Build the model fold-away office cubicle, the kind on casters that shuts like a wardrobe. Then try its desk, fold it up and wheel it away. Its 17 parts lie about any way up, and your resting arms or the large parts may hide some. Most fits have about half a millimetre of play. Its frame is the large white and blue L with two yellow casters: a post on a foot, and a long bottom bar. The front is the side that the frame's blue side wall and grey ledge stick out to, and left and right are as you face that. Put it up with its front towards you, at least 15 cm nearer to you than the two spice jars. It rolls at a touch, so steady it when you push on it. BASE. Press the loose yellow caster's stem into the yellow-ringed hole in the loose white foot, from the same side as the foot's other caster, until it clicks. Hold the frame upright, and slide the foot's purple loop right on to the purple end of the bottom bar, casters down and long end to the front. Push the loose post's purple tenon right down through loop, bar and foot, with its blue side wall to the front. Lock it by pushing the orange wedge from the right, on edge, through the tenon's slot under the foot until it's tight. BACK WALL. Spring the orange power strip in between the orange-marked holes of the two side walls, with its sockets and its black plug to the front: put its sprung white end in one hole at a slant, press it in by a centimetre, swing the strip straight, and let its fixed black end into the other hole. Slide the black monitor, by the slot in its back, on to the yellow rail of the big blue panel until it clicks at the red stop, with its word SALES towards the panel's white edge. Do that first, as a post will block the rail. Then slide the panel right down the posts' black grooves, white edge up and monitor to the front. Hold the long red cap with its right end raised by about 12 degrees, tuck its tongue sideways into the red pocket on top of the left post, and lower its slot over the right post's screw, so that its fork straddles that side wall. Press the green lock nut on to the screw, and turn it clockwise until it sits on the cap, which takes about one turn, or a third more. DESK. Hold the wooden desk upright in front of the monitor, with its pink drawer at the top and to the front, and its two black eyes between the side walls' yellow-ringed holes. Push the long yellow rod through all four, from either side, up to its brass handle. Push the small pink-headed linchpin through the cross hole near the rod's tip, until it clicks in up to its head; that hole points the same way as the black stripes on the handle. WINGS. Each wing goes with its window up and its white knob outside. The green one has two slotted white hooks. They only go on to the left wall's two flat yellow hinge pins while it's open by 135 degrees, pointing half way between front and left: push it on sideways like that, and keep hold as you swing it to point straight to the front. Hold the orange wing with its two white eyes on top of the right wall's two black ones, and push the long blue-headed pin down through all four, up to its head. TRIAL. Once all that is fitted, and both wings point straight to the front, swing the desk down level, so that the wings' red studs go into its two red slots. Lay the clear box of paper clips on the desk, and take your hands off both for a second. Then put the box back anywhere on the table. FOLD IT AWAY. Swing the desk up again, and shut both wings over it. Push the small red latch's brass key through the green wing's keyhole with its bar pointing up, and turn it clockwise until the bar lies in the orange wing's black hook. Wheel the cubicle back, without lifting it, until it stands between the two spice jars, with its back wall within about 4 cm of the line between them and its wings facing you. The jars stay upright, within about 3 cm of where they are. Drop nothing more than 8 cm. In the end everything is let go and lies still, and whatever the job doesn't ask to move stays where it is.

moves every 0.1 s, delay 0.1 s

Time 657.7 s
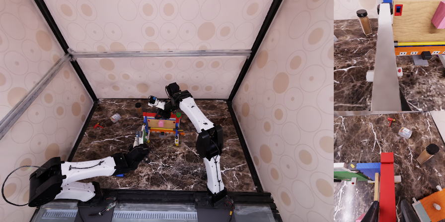C551 R479668379430571508512500599031 L461688344511549586599499488019

R520475495 L493483476
R521472494 L491484475
R523473505502500502500 L490485474499497502500
R525475515503503503500 L488486473499497502500
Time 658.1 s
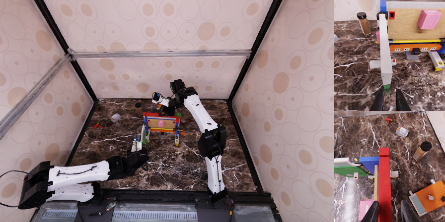C551 R486660380430571511514498599031 L462683335514548586599498486019

R519484515502503503500 L488489479499496503500
R514502522500504503500 L485494481498499506500
R509517530499504503500 L483498481496502510500
R507521535500505503500 L483499480496505511500
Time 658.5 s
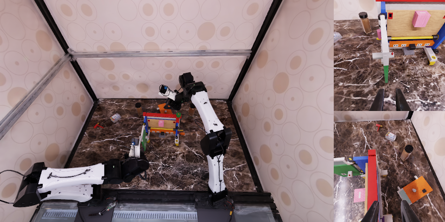C551 R493653386429567520520492598031 L460680328513551585599500485019

R506527542502506503500 L483501482494508514500
R505530543503507504500 L482505484493510516500
R502527534502505503500 L486507488493509515500
R502537533501505503500 L488510487492512516500
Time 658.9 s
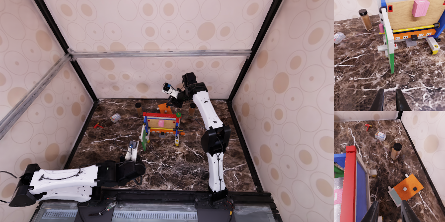C551 R496658397429564528527489596031 L456679324514556582597509478019

R502542534501505502500 L489512487491514517500
R502542530500504502500 L490510488491513515500
R503544529501504502500 L490510489492513515500
R504548528502504502500 L491511490492513515500
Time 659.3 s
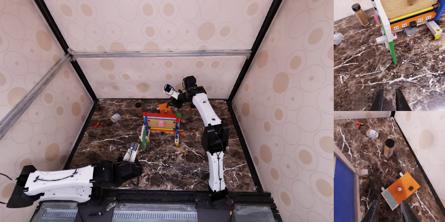C551 R497666404429562532531487594031 L454682320515563576592519466019

R505554527502505502500 L490511490491513515500
R503542523502504502500 L491509493493510512500
R504542522503504502500 L491509493493510511500
R505546521504504502500 L491509492493510511500
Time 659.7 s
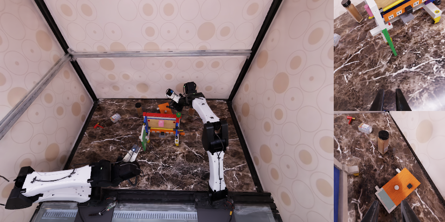C551 R499677408429560536535487593031 L452684318515569571586527456019

R507556519503505501500 L490510491492511513500
R507547516502504501500 L491509492493509511500
R503546517503504501500 L491509492492510512500
R500548517503504501500 L490509491492511512500
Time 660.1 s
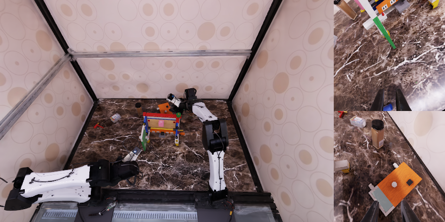C551 R501689411429558540539485591031 L450686316514574566578532447019

R499556515502505501500 L490509491492512513500
R499548512501504501500 L488510489490515515500
R500534509 L486512487489516517500
R499518508 L485513486488518519500
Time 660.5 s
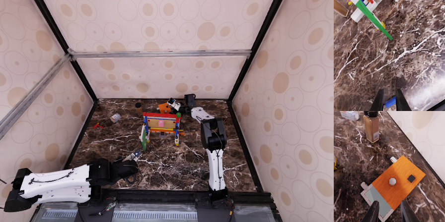C551 R501700413430557543542485589031 L447689314511580559567537436019

R499512506 L485514484487519520500
R500515504 L484514484487519520500
R500516502 L484515483486519521500
R500517501 L483515483486520521500
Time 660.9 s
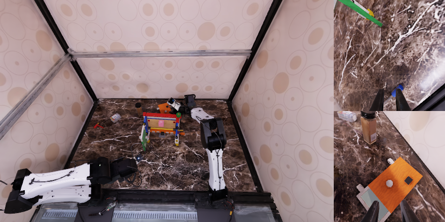C551 R500699415429555545543482589031 L443693310505587549548541422019

R500515500497500499500 L483514483486520521500
R500510499 L483514483486519520500
R500503499 L482514483486519520500
R500498500 L482513483486519520500
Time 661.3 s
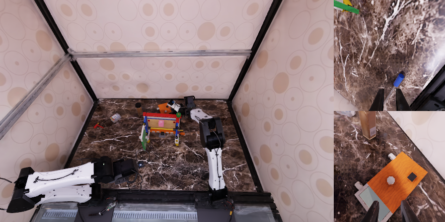C551 R501704415430557544543484589031 L439696307497592540525539411019

R500498500 L482512484486518520500
R500498500 L484510487488513516500
R500497500 L486510489490510512500
R499498500 L488510492492507509500
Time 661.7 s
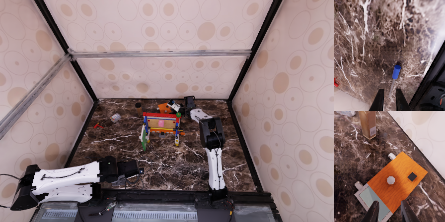C551 R501704415430557544543484589031 L436699304488594533507534406019

R499498500 L488511493493506508500
R500497500 L486513493493505509500
R500497500 L486515493493504508500
R500497501 L487515493493504508500
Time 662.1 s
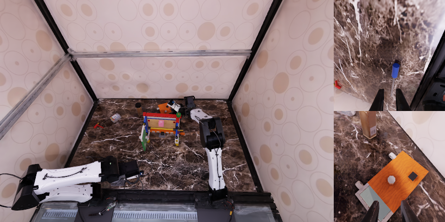C551 R501704414430557543543485589031 L435701304485594531500532405019

R499497501 L489514494493503507500
R499496501 L491511494494502505500
R500497501 L492508495495501504500
R499498501 L493507494496501503500
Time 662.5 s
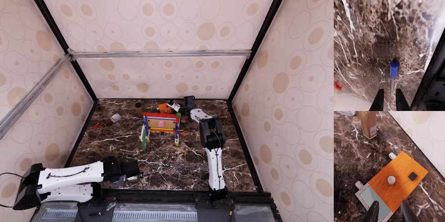C551 R501704415430557543543485589031 L434703304483594530497530405019

R500498500 L493506494496500503500
L492506494496500503500
L492506494496500503500
L493505495496500503500
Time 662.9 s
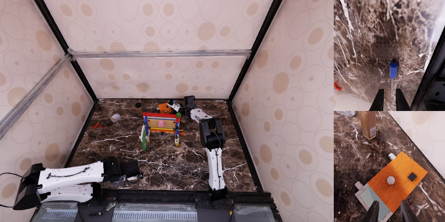C551 R501703415430557543543484589031 L433704303482594529496529404019

L495503497497500502500
L497501498
L497501498
L497500499
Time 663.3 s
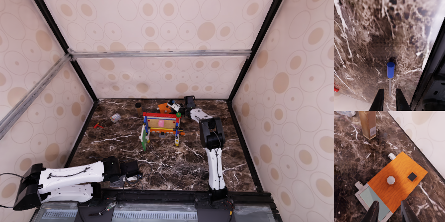C551 R501703415430557543543484589031 L433704302481595527496526404019

L497500499
hold
hold
hold
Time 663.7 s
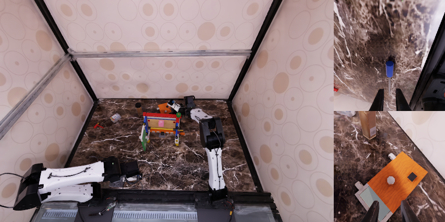C551 R501703415430557543543484589031 L432704302480594526495526403019

hold
hold
R492505505 L498511504500500500515
R485510509 L496520508499499500515
R482513512 L496524510499499500508
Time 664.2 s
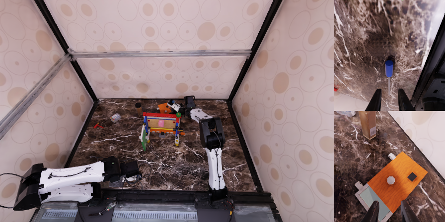C551 R500703416430556544543484589031 L430707302478594525496524403033

R481519513 L503522510
R481523510 L508518510502502496500
R485521509 L508515509502502495500
R488517509 L508512509502502495500
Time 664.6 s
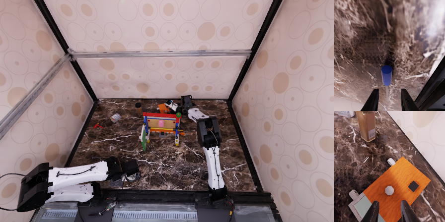C551 R495706418429556543541484590031 L427714304476594523497523403033

R491513508 L508508508502502496500
R491513508 L508507507502502496500
R491514507 L507508506502501497500
R490516507 L505509506502501497500
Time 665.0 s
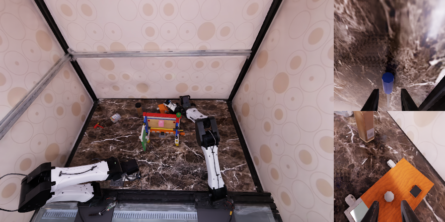C551 R494707420429556543542483589031 L428716305478595524496523403033

R489517507 L505509506502500497500
R491515506 L505506506502500497500
R493513505 L506503506502500497500
R495511504 L506501505502501498500
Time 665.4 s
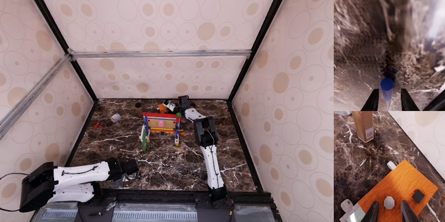C551 R492709421429556543542484589031 L427718305478595524496523403033

R496510504 L506501504
R497510504 L505500504
R497511503 L505500504
R497510502 L505500504
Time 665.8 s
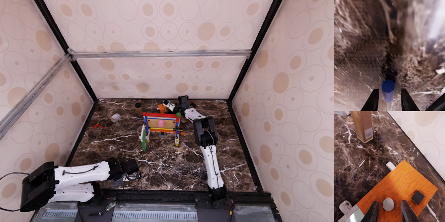C551 R491709421430556544542484589031 L428719306478595524496524403033

R497507501 L504500503
R498502501 L502499502
R500498502
R501497501
